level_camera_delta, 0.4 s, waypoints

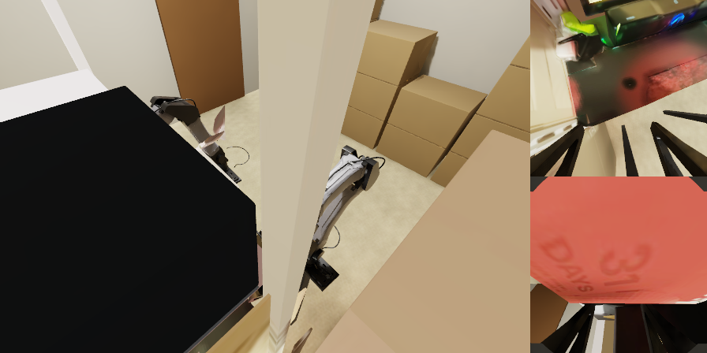R -478 785 633, -28 92 27, -67 1 -74, 65. L -51 656 257, -56 80 -22, -37 0 93, 90. Camera 1162, 0 71 70, 100 0 0

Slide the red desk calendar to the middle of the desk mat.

R547510439489500489501 L500500500500500500499
